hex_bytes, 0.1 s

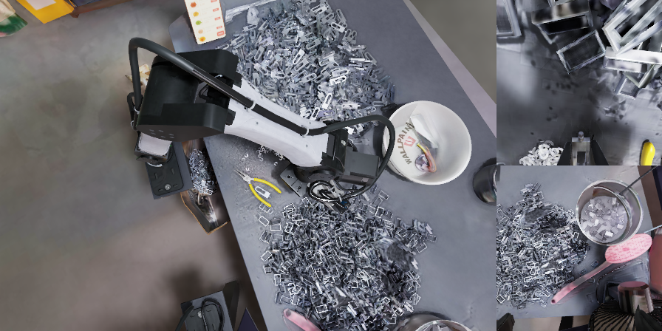R 204 443 -220, 42 90 14, 28 2 -96, 92. L 118 730 125, -3 100 1, -71 -1 -71, 13. Camera 750, 0 98 20, 100 0 0

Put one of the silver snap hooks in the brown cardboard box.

8008008008008008000007639337B18048007F7FFF
